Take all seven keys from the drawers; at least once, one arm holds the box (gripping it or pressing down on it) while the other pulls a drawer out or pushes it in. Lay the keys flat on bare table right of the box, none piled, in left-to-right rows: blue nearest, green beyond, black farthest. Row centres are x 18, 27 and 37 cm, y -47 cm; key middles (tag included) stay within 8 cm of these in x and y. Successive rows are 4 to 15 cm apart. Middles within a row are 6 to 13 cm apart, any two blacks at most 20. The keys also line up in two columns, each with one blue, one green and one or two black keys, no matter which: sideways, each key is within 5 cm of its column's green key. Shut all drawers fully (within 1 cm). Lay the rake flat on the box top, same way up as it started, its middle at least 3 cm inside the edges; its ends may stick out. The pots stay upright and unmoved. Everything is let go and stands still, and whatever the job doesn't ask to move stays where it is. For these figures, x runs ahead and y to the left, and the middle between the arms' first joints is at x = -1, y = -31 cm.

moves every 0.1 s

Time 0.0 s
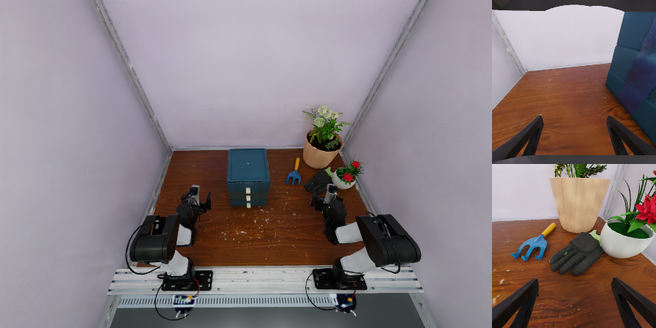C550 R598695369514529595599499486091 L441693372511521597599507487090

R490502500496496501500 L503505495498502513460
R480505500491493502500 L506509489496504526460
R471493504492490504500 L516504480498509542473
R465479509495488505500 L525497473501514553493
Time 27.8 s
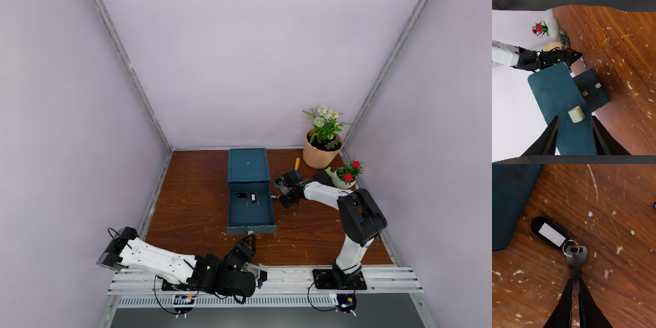C550 R550714369483595526584501554007 L503671307544535583451587490045

R498503499
R498502499
R498502499
R498502499
R498502499
R498502499
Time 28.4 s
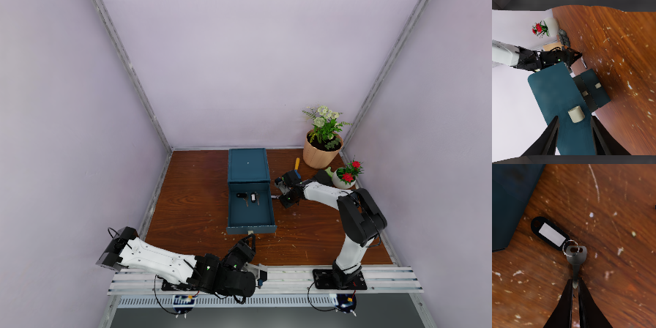C550 R550714369482595526584501554007 L503671307544535583451587490045

R499502499
hold
hold
hold
hold
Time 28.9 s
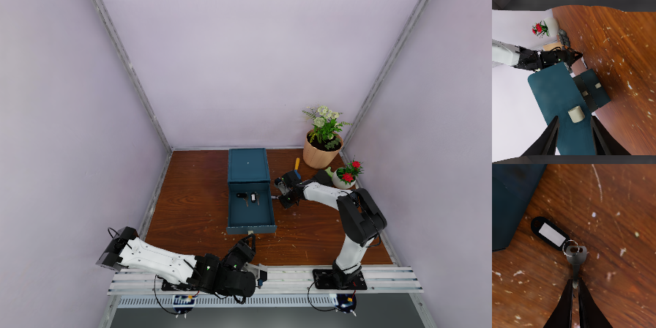C550 R550714369482595526584501555007 L503671307544535583451587490045

R500500500499500500514
R500500500499500500513
R500500500499500500508
hold
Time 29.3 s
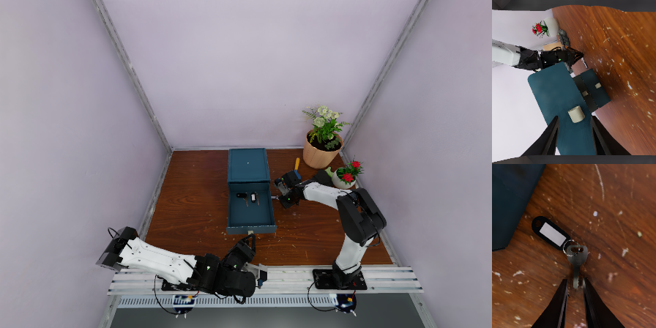C550 R550715368482595525584502555019 L503671307544535583451587490045

R501498500
R501498500
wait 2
R500492500
R501485500
R500479501
R500473502
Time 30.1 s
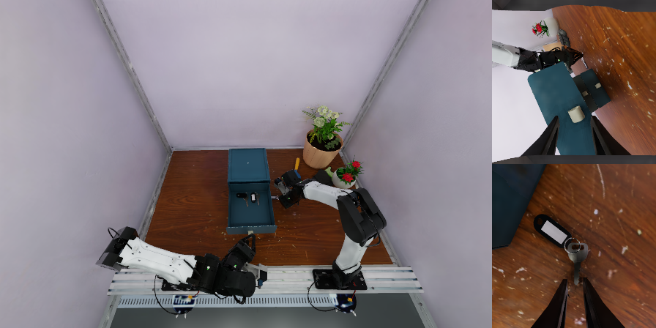C550 R550713368482596523583502555019 L503671307544535583451587490045

R503464493498508500500
R508456483494516500500
R504436480497519501500
R499422480501519502500
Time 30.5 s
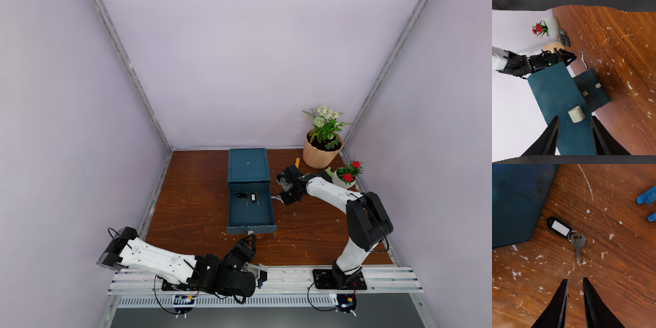C550 R550701365483596521588505546019 L503671307544535583451587490045

R493414479505516502500
R493414479506514501500
R491418477506513501500
R489421476506512501500
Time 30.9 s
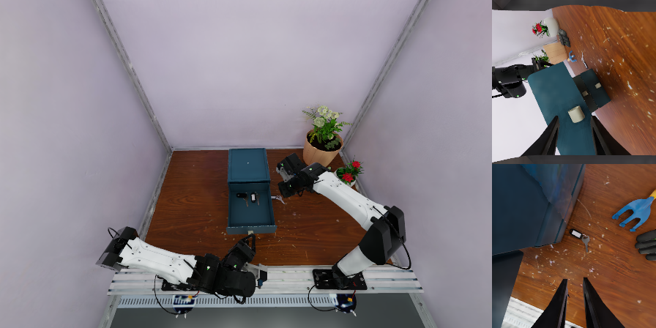C550 R544676361481593530592506540019 L503671307544535583451587490045

R479428476505511502500
R471434478505511502500
R456459481501511500500
R445488484497511497500
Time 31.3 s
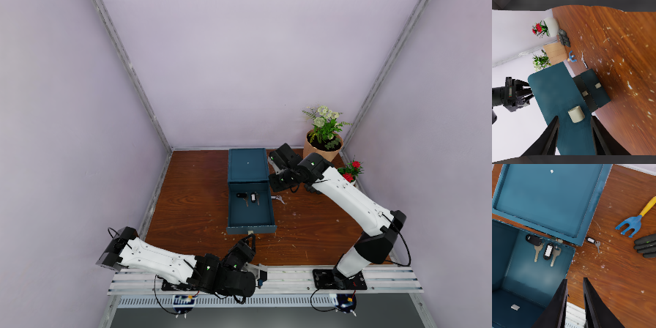C550 R526652354476589538592509537019 L503671307544535583451587490045

R444521486493513493500
R449536488492515491500
R459538493495515492500
R465533498498514494500
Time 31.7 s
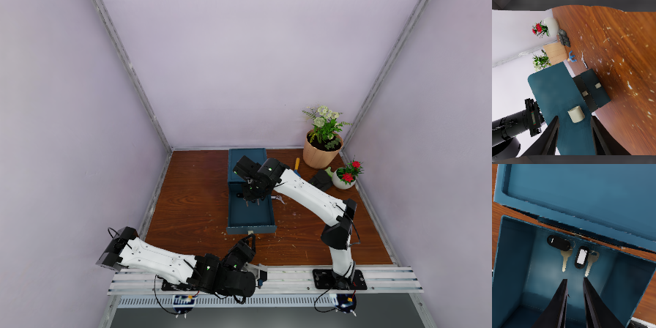C550 R506664349485594529595505531019 L503671307544535583451587490045

R481527499500511495500
R492522500501508496500
R502511502502506497500
R504504504503505498500
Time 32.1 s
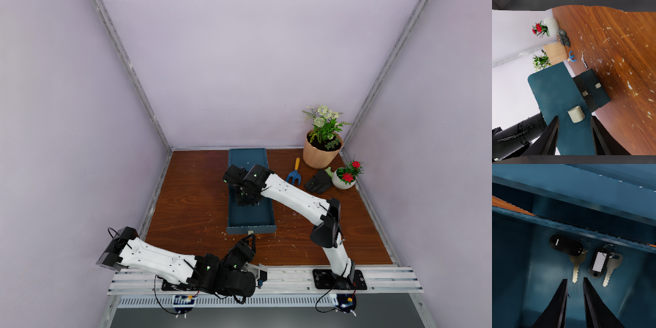C550 R502671348491596527596502527019 L503671307544535583451587490045

R502499505504504499500
R502499505504503499500
R502499505504503499500
R502499505504503499500
R502499504503503499500
R502499504503503499500
R502499504503503499500
R502499504503503499500
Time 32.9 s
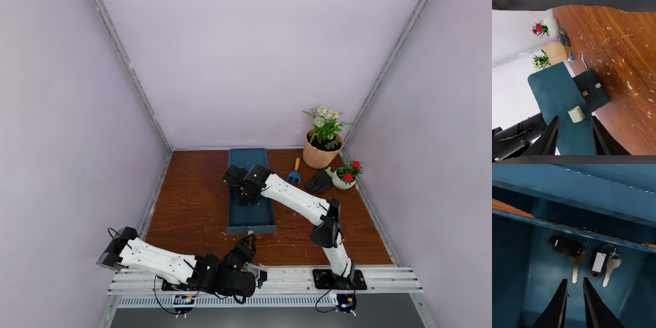C550 R502671348491596528597502526019 L503671307544535583451587490045

R502499504503503499500
R501499504503502499500
R501500503
hold
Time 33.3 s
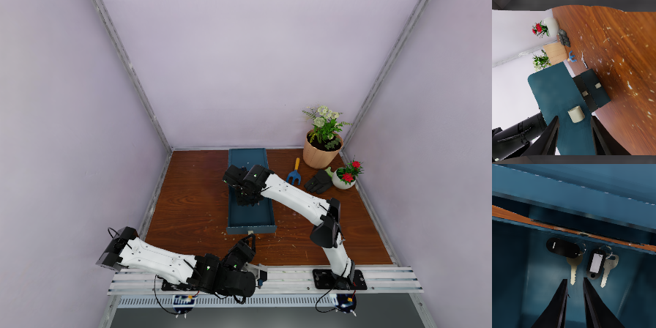C550 R502671349492595530597500524019 L503671307544535583451587490045

hold
hold
hold
hold
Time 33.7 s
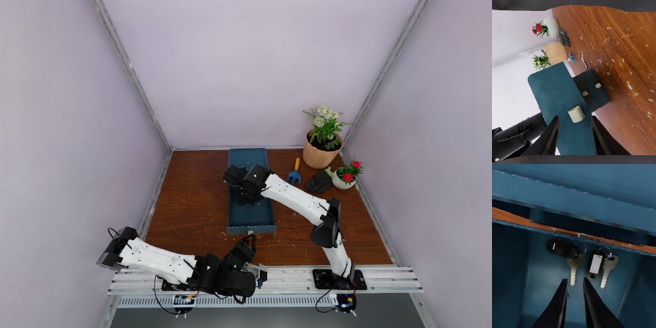C550 R502671349492595530597500524019 L503671307544535583451587490045

hold
hold
hold
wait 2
R500505496
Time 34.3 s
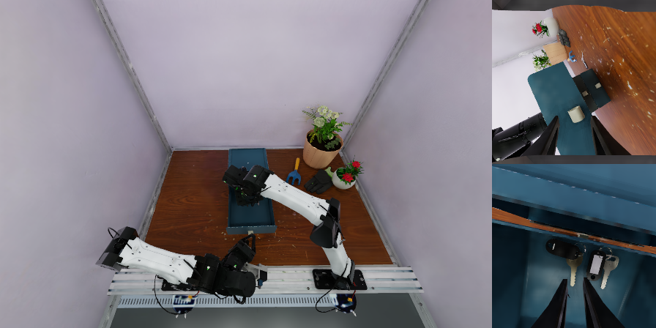C550 R502672349493595530597500524019 L503671307544535583451587490045

R500510493
R500511492
R499502495502500503500
R499505495
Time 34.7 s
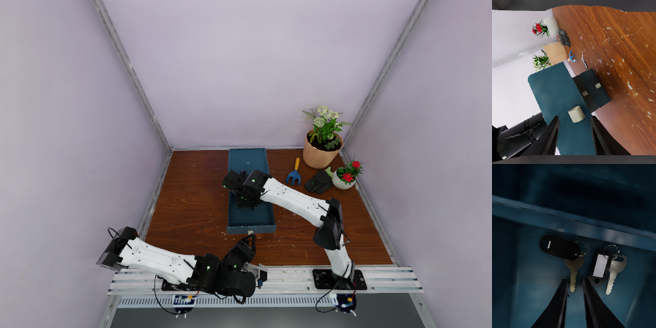C550 R503676348494595532597498523019 L503671307544535583451587490045

R499508494
R499508494
R499508494
R499508494497500500500
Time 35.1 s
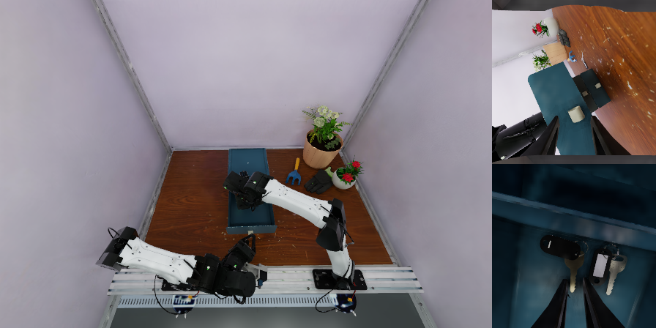C550 R503676348493594534597499523019 L503671307544535583451587490045

R500508494496500500500
R500506494496499500500
R500505493496499499500
R500505493496499499495
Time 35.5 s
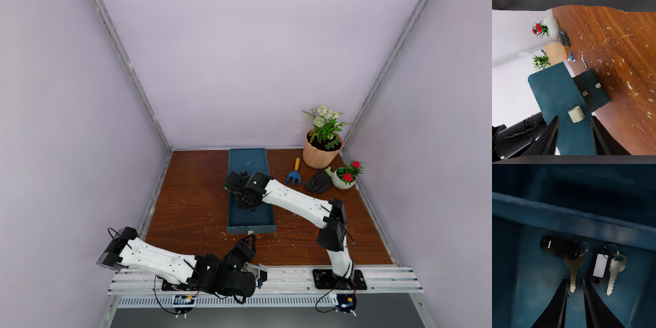C550 R502676348492594534597500523018 L503671307544535583451587490045

R500505493496499499495
R500505493496499499494
R501505494496499499494
R501505495497499499495
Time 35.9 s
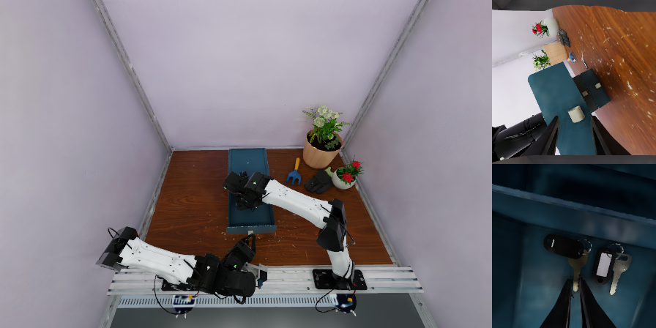C550 R502676347491594533597501523009 L503671307544535583451587490045

R502505496497499498495
R503504496497499498495
R503504496497500498495
R503504496497500498495
R503505496498499498495
R503497499498499498507
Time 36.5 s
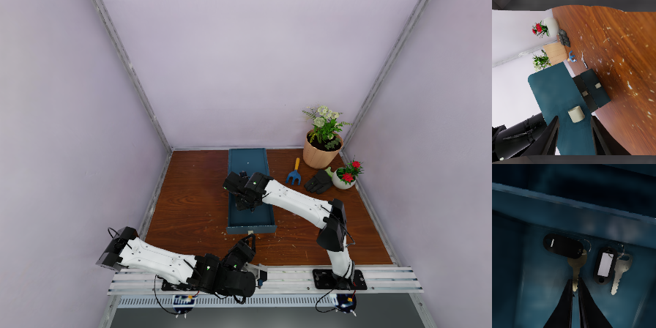C550 R501676347490594533597502523006 L503671307544535583451587490045

R503490501497499498500
R503479499497499498500
R503470498
R504475497
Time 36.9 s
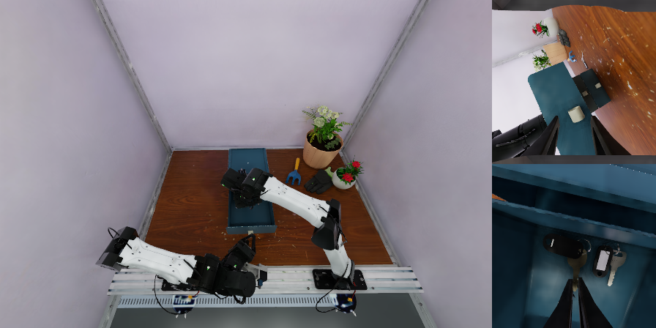C550 R500670347491594532597502523007 L503671307544535583451587490045

R507485497
R507496497498500497500
R505498499
R502497500
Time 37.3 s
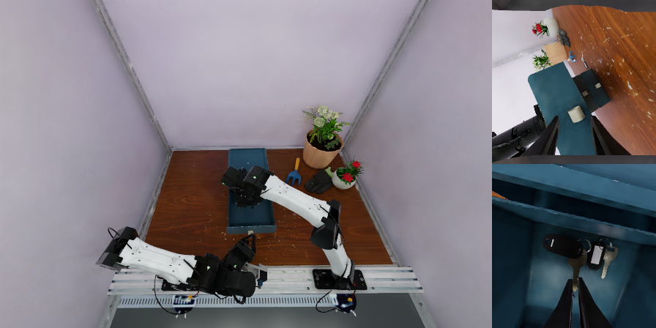C550 R502670346493595530597499523007 L503671307544535583451587490045

R500495501
R500493501
R499493502
R499493502
R499493502
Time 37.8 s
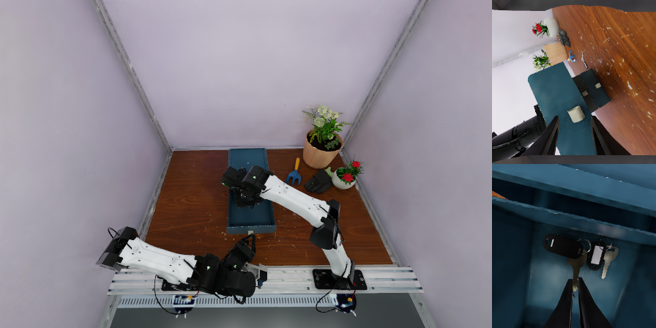C550 R502669346493595530597499523007 L503671307544535583451587490045

R500494502
R500494501
R500494501
R500494502
R500494502
R503491499500497502500
R505488497499494503500
R510484496499491503500
R514475496500490505500
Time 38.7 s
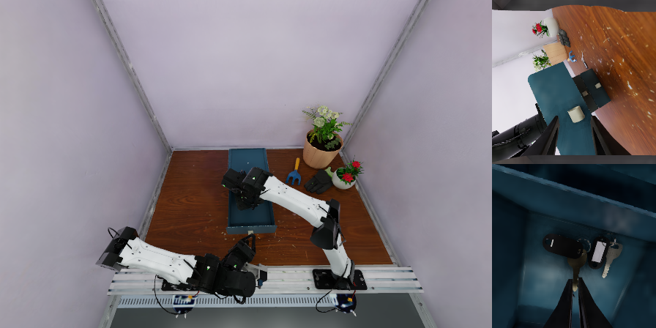C550 R503672344495596526596498527007 L503671307544535583451587490045

R517465498501489508500
R520462500502489510500
R523463502503489510500
R524465502503488510500
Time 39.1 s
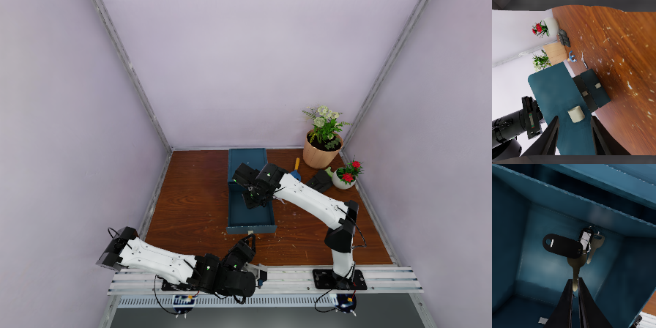C550 R510665343487596524593503536007 L503671307544535583451587490045

R525465503504487511500
R526464505505487511500
R530465507507485512500
R531466509509484513500
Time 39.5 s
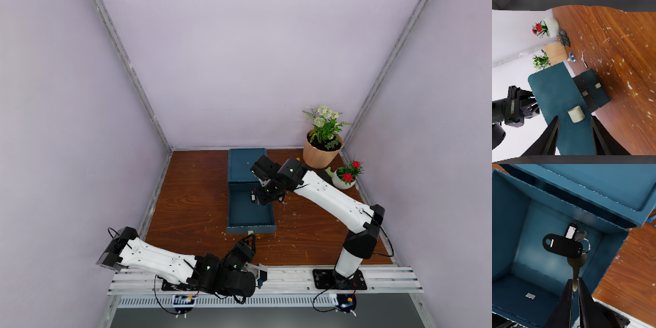C550 R520658343478595523589510545007 L503671307544535583451587490045

R540472512512483512500
R545475516515483512500
R553488522516483508500
R556498527517483505500
